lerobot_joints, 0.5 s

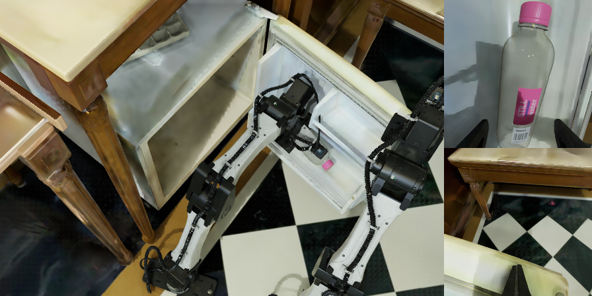R joints -11 101 144 -74 2 -1, 407 -254 467, 84 -20 -50, -21 -98 2, 0. L joints -20 118 118 -64 11 97, 452 -28 194, 33 -32 -89, -79 41 -45, 70. Camera -199 -26 1325, 43 15 -89, 33 -94 0
{"right_j1.pos": -11.3, "right_j2.pos": 100.9, "right_j3.pos": 144.3, "right_j4.pos": -73.7, "right_j5.pos": 1.7, "right_j6.pos": -0.7, "right_grip.pos": 0, "left_j1.pos": -19.9, "left_j2.pos": 118.0, "left_j3.pos": 117.9, "left_j4.pos": -64.4, "left_j5.pos": 11.0, "left_j6.pos": 96.9, "left_grip.pos": 74}

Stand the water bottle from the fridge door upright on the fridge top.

{"right_j1.pos": -11.2, "right_j2.pos": 102.0, "right_j3.pos": 143.0, "right_j4.pos": -78.1, "right_j5.pos": 1.0, "right_j6.pos": -0.6, "right_grip.pos": 0, "left_j1.pos": -19.2, "left_j2.pos": 125.3, "left_j3.pos": 122.8, "left_j4.pos": -65.4, "left_j5.pos": 11.4, "left_j6.pos": 97.5, "left_grip.pos": 75}
